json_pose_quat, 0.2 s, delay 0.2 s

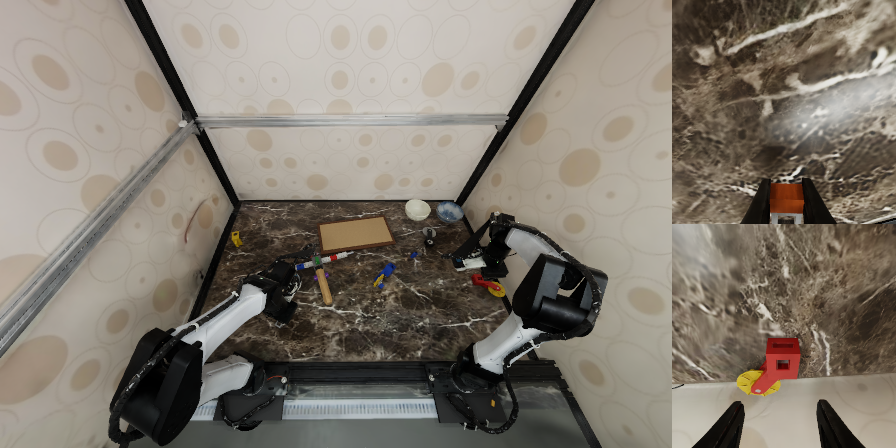R 305 -470 86, -1 -22 -98, 100 -9 1, 50. L 179 235 41, 6 -3 -100, -44 -90 0, 23. Camera -55 64 799, 63 -1 -77, -1 -100 0
{"right": {"position": [0.305, -0.470, 0.086], "rotation": [0.079, 0.733, 0.671, -0.078], "gripper": 0.050}, "left": {"position": [0.179, 0.235, 0.041], "rotation": [0.008, 0.974, -0.223, 0.032], "gripper": 0.023}}

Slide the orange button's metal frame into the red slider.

{"right": {"rotation": [0.078, 0.733, 0.671, -0.078]}, "left": {"position": [0.179, 0.235, 0.055], "rotation": [0.009, 0.974, -0.224, 0.029], "gripper": 0.000}}
